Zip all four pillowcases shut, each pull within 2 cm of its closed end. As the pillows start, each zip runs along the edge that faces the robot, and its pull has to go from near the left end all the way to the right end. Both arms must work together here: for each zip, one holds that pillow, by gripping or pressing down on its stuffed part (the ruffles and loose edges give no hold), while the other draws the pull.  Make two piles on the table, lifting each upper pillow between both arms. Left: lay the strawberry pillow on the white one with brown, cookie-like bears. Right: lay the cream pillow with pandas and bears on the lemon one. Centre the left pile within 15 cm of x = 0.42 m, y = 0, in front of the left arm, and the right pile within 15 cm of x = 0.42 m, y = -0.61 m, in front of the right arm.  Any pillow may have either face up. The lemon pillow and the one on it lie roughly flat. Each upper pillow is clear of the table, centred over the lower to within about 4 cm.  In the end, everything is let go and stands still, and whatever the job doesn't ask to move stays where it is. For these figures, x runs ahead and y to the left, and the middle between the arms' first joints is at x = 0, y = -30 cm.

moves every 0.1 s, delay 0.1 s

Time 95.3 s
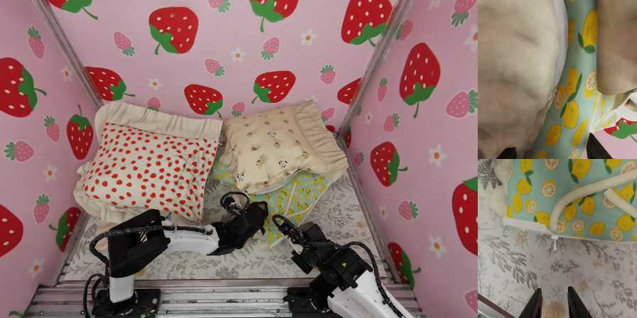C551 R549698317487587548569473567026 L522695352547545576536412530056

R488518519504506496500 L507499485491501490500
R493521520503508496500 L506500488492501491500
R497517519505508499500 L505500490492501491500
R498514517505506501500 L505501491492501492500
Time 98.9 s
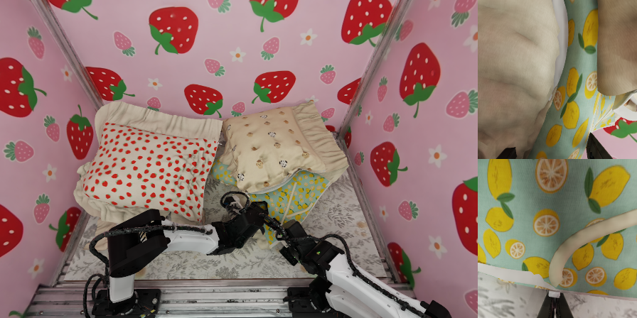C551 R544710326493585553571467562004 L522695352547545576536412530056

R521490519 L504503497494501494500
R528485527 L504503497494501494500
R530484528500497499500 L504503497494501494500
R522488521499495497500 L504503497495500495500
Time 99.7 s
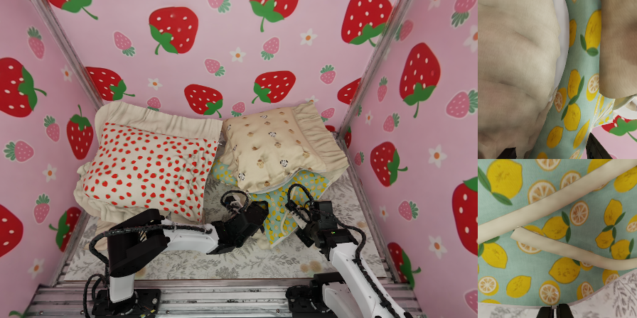C551 R558703340492585553574470560004 L523695352549545574535411530056

R527483527502495497500 L501504497496499497500
R525483526502495497500 L500504497496498497500
R527481528503496497500 L500504497496498498500
R529482530502496497500 L500504497496499498500
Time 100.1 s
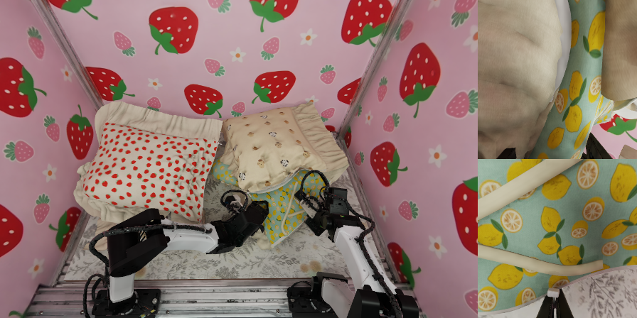C551 R566699348491585552574471561004 L523695352550545574534411531056

R527483528503496497500 L499504498497499498500
R529481529503496497500 L499505497497499499500
R530481530503496497500 L499505497497499499500
R529481529503497497500 L499504497497499499500
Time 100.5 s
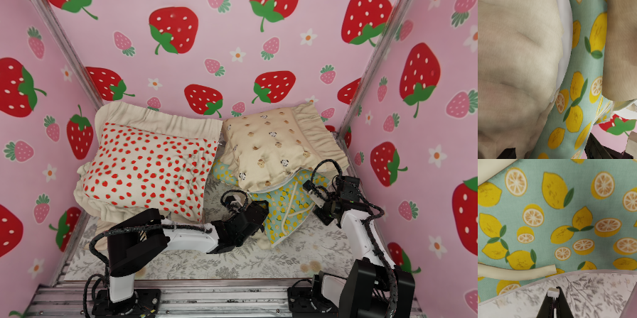C551 R573695354490585551573471562004 L523695352550545574533411531056

R527481527503497497500 L498505498497499499500
R524483524503497497500 L498505498497499499500
R523484522503498497500 L498505498497499499500
R521486519503498497500 L498505498
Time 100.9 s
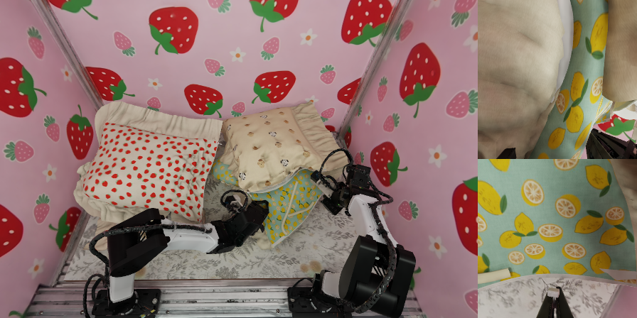C551 R580692361490585551573471562004 L523695352550545574532411532056

R515489514503498497500 L498505498
R514490513503498497500 L498505498
R514490512503498497500 L499505498
R515490513503499497500 L498505498
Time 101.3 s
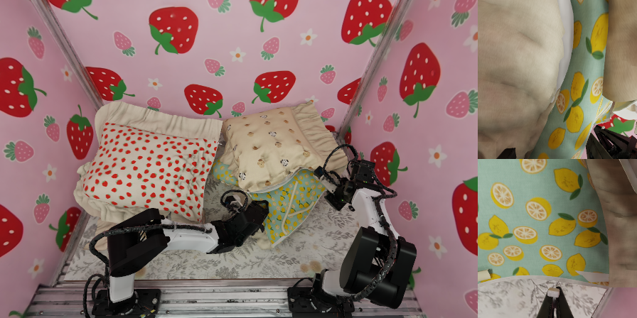C551 R583690364490585551572471563004 L523694352550545574532411532056

R515490513503499497500 L498505498
R515490513503499497500 L498505498
R515490513503499497500 L499505498
R514491512503499498500 L498505498
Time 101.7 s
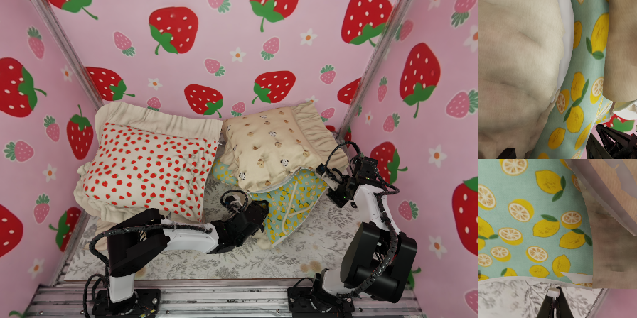C551 R585689366490585551572471563004 L524694352550545574532411532056

R512492510503499498500 L498505498
R510493508503499498500 L498505498
R509493507503499498500 L498505498
R509493507503499498500 L499505498
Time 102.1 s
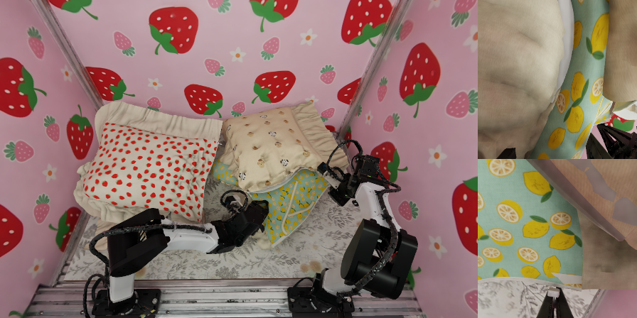C551 R586689367489585552572471563004 L524694352550545574532411532056

R508494506503499498500 L498505498
R506495504502500498500 L498505498
R505496503 L498505498
R504496502 L498504498
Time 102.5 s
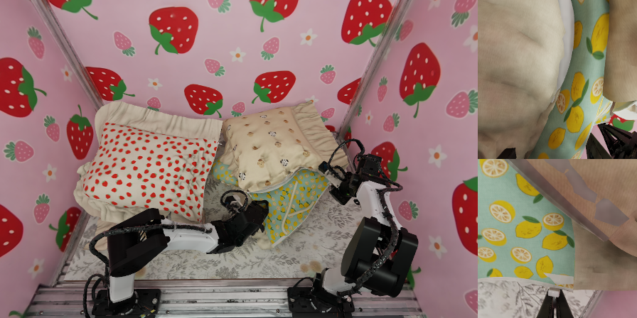C551 R587688368489584552571470564004 L524694352550544574531411532056

R504497502 L499504498
R503498501 L499504499
R503499501 L499504499
R503499500 L499504499
R502499500 L498504497498501497514
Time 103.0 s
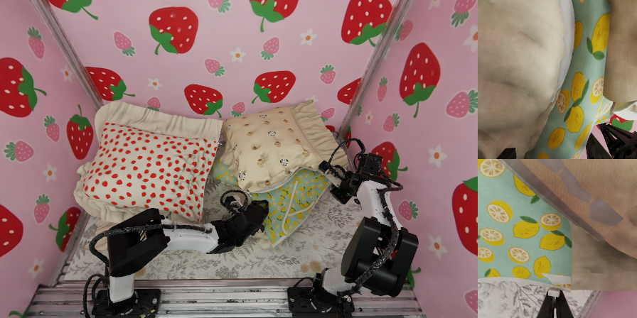C551 R587687369489584553571469564004 L524694352550544574531411533056

R502499500 L498504495498502494507
L499501499502504496524
L500498504508506501518
R499502498 L503497509511507504512
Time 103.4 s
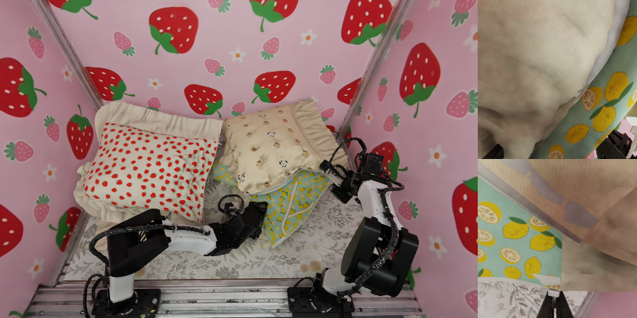C551 R588686369490584554570468563004 L524698349556546569516412545079

R499502498 L505495515514506505500
R499502498 L505496518515506507500
R499502498 L505496520516505508500
R499502498 L504497522516504509500
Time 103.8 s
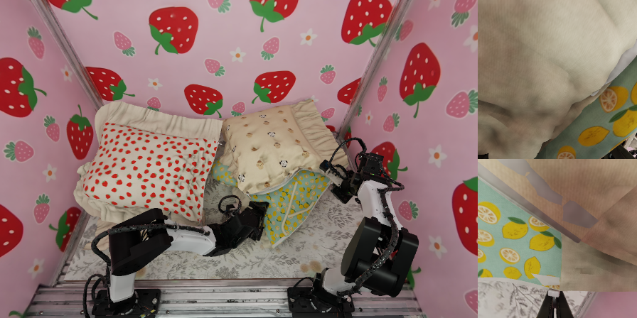C551 R588687369490584554571468563004 L526698348562543565510413548085

R499502498 L504498523516504509500
R499501498 L503499525516503509500
R498501498 L502499524516503510492
R498501498 L500500500500500500492
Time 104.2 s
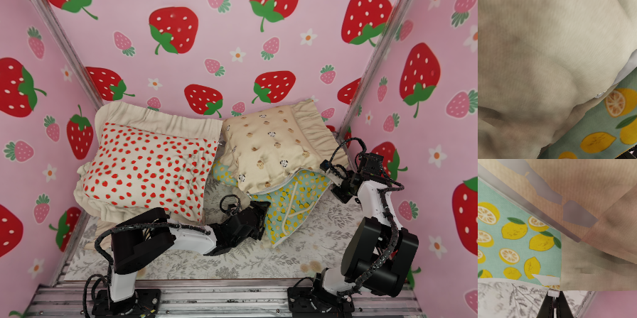C551 R588687369491584554571467562004 L527698349564542564509413548086

R498502498 L500500500500500500492
R498502498
R498502498 L499500502
R503503491499501502500 L503498495500501502490
R508504483498502503500 L507496489499502503490
R512506477497503504500 L509493485499502504490
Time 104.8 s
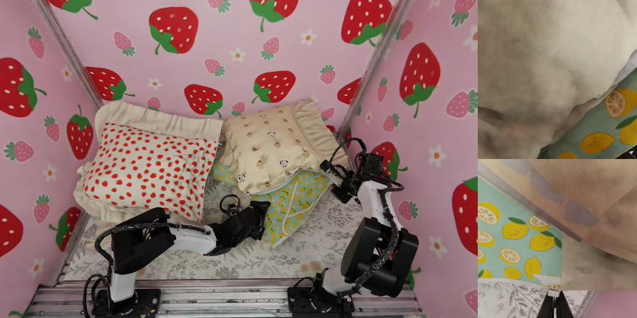C551 R588687369490583555571468562004 L527698348564542564510413548085

R518506473496504504500 L512491482499503505490
R520507470495504504500 L514489480499503506490
R520507470495504503500 L514488479500503506490
R519508469494503503500 L514487479500504506490
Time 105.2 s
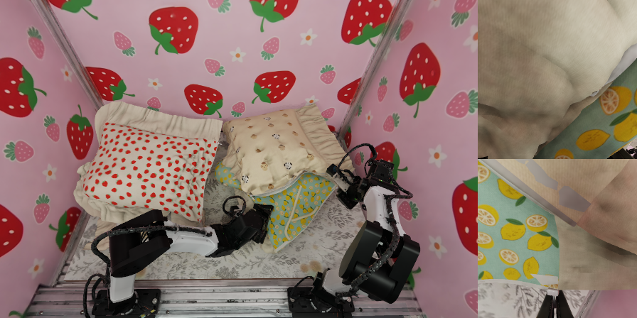C551 R592687363487583554575472560004 L530697344564547561515415550083

R519508469494503503500 L514488479500504506490
R519508471494503502500 L513486480501504505490
R517507474495503502500 L512486483501504505490
R516507478496502501500 L510487485502503504490
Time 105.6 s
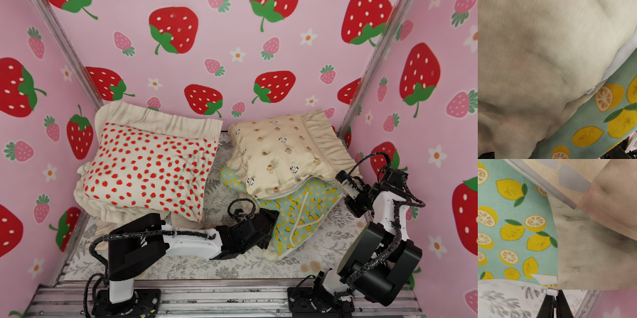C551 R596688356485584552579478558004 L533696338563552558521417552079

R513506483496502500500 L509487489502503503490
R512506484496502500500 L508487491503502502490
R512506485496502499500 L508487492503502502490
R513507484496503500500 L508487491503503502490
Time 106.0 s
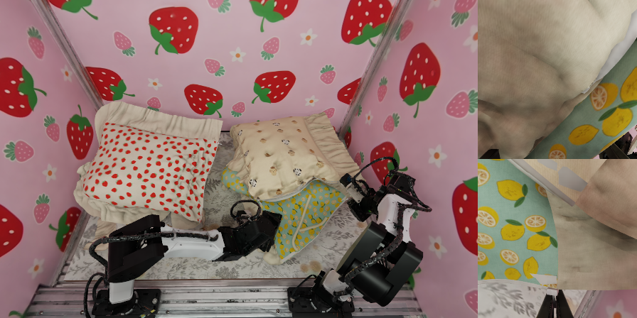C551 R598689353483584552579480558004 L534695335562555556525418552077

R514507484495503500500 L509486491503503501490
R514507484495503500500 L509486491503503501490
R514507485495503499500 L509486491503502501490
R514507487495503499500 L508486493503502500490
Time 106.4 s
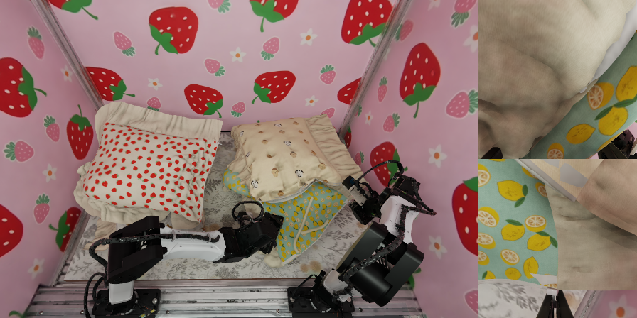C551 R599689350482584551580482557004 L535695333561557555528419552075

R512506490496503498500 L507487495503502499490
R512506492496503498500 L507487497503502499490
R512506492496503498500 L507487497503501499490
R512506492496503498500 L507487497503501499490
R512506492496503498500 L507487497503502499490
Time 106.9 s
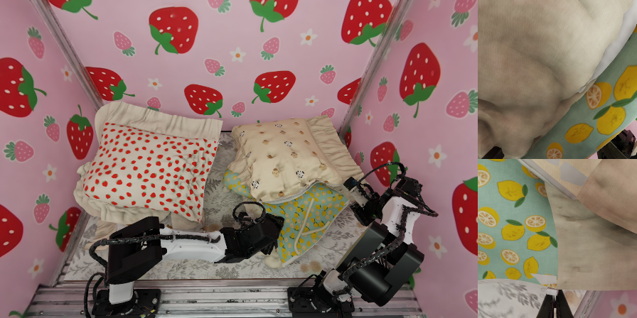C551 R599689349482584551580483557004 L535695333561558555529420552074

R511506493496503498500 L507488497503501498490
R511506493496502498500 L506489497503501498490
R511506494496502498500 L505489498503501498490
R511506494496502498500 L505489498503501498490
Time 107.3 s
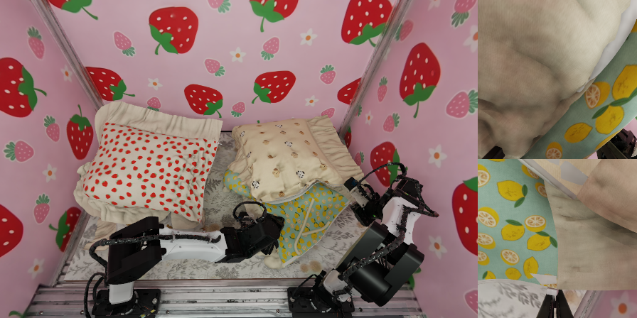C551 R600689349482584551581483557004 L535695333560558555530420552074

R511506494496502498500 L504492499503501498490
R511506494496502498500 L503495499503501498490
R511506494496502498500 L502497500503501498514
R511506494496502498500 L500500501503501498500
R511506494496503498500 L496495498504502499517
R511506495497502497500 L492487499507503500507
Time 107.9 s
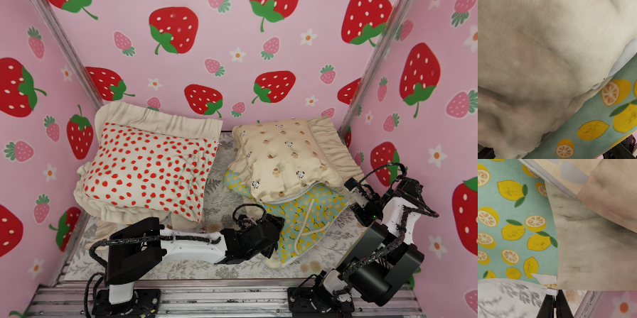C551 R600689349482584550581484557004 L535696331561559553527422556088

R511505496497502497500 L484478494508503502500
R510504498498501497500 L478469490510502502500
R510503500499501496500 L477456492512502503500
R509502502500500496500 L481443498515501502500
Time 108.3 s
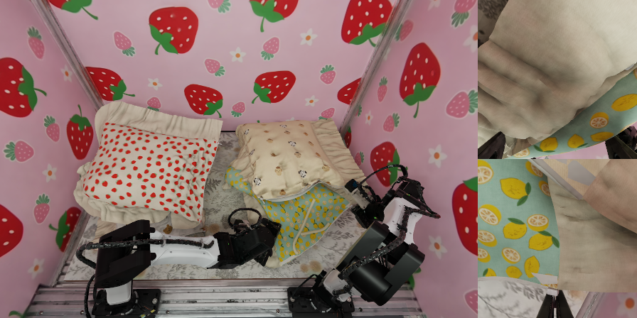C551 R600690347482586548582486556004 L530696324561563548531425558093

R508500504501500496500 L490424508520503504500
R507499504502499497500 L495414514524504507500
R507499504502499497500 L501426520524504506500
R506498504502499497500 L498431529526506509500
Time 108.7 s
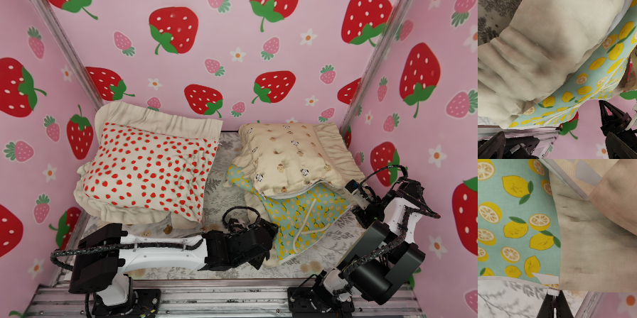C551 R601691346482586547582487555004 L527682319560565547535426557093

R506498504502500497500 L492439536528509514500
R505498503502500497500 L491446547528510514500
R505498503 L490451560528509511500
R504498503 L489462562526510510500
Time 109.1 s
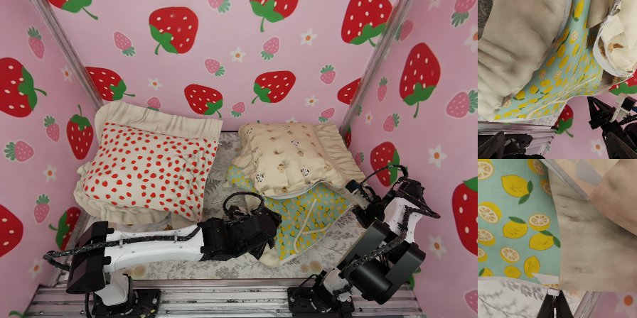C551 R601691347483586547582485556004 L525671327556566550542425552093

R503498502 L491466560525511509500
R503498502 L496463559525512508500
R503498502 L498463559525513507500
R502499501 L498466561525513508500
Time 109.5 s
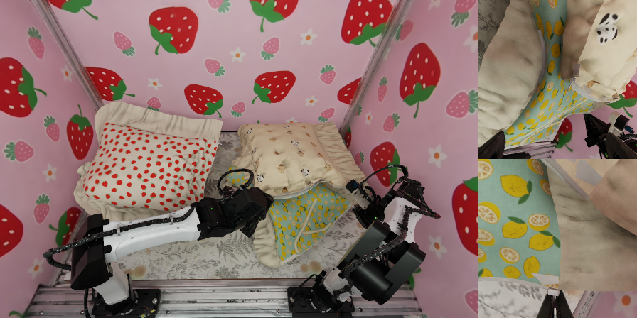C551 R602691347484586548582484556004 L521669339554567551545426550093

R501499501 L497469562525513509500
R501499501 L497468561525512509500
L496467562526512509500
L495467562526513509500
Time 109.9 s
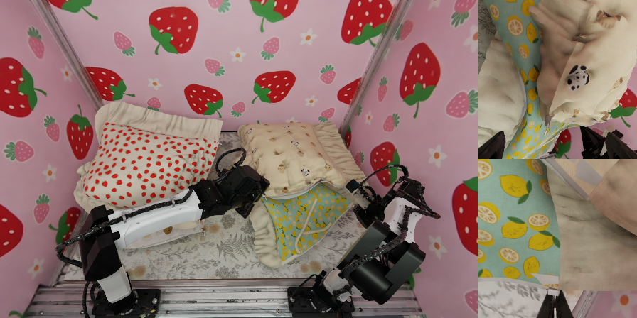C551 R602691347484586548581484556004 L518668353553568551549426547093

L494467563526513510500
L494469564526512510500
L494471564526512511500
L493474561526512511500
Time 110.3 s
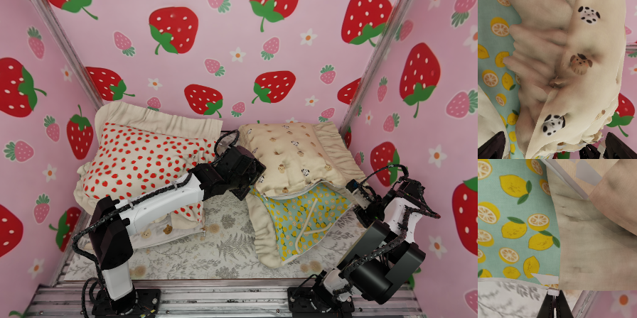C551 R602691347485586548581483556004 L516666369553567552552426543093

L494482560525511510500
L495489559525511509500
L497493557524510509500
L500486548525510507500
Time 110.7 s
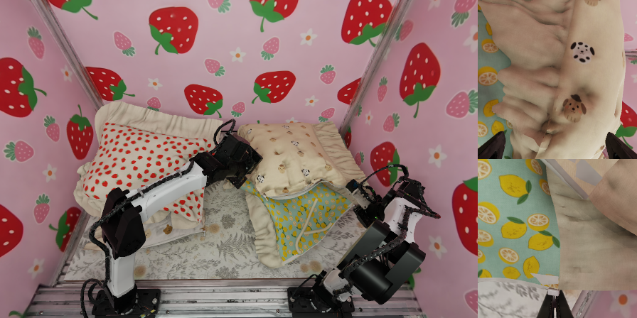C551 R602691347485586548581483556004 L514670379552569551555428542093

L501480545526510506500
L502475544527509505500
L502474546527509505500
L500477545527508505500
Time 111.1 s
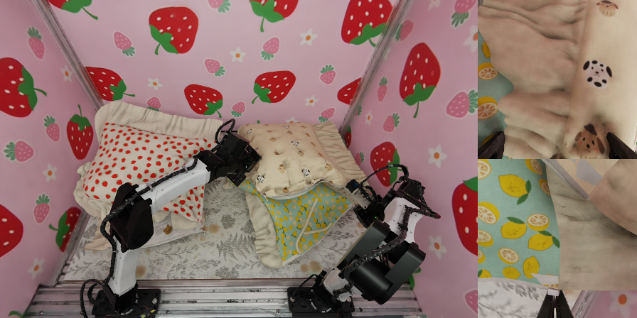C551 R602691347485586548581483555004 L514675384552570549557429541093

L499479542526508506500
R498499500 L499479539526508506500
R498499499 L499480538525507507500
R498499499 L498481538525507507500
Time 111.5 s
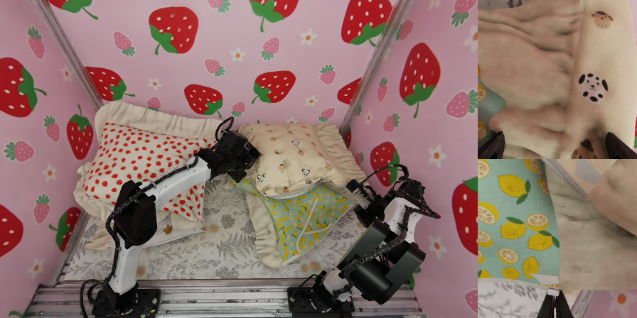C551 R603691348486586548582482555004 L514676388554568550555427540093

R498499499 L498483537525507508500
R498499499 L497484537524507508500
R498499499 L497483535524507508500
R498499500 L497483533524507508500
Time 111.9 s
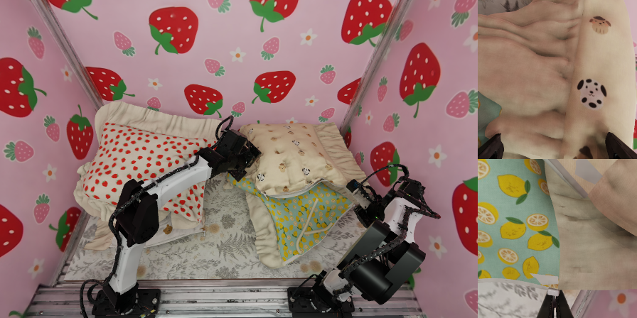C551 R603691348486586549582482555004 L514677390554567550555426540093

R497499500 L497482531524507509500
R498499500 L497482531524507509500
R498499500 L497482531524507509500
R498499500 L496482530524507509500
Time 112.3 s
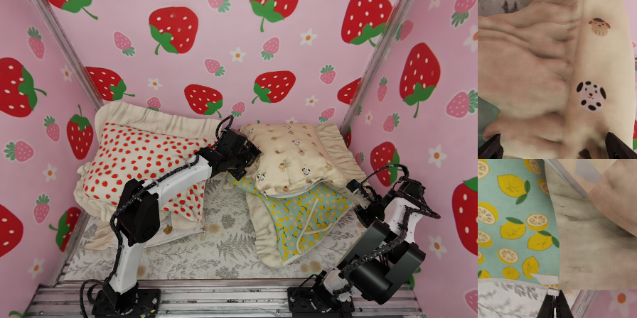C551 R603691347486586548582483555004 L515677392554567551555426539093

R498499500 L496482527523507509500
R498499500 L498481521521507508500
L500481515518507507500
L502482509515508506500
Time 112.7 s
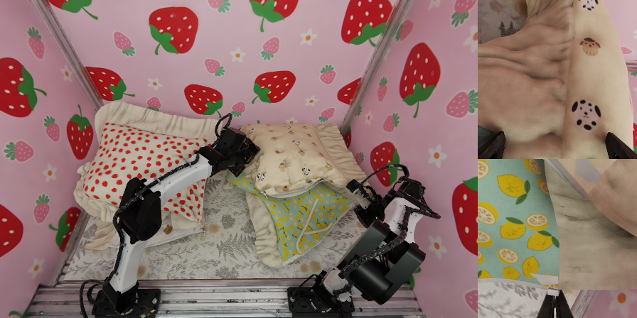C551 R603691347486586548582483555004 L513676397552564556557425533093

L502487504512508505500
L502492501508507505500
L501496499506506505500
L500498497504505504500
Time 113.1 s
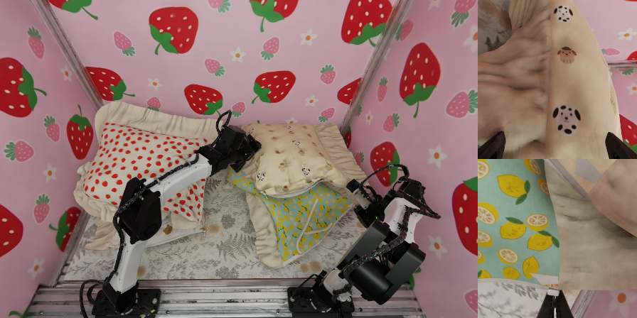C551 R603691347486586548582483555004 L514673399552560561559423525093

L500498497502503503500
L500498497
L499499497
L499499497
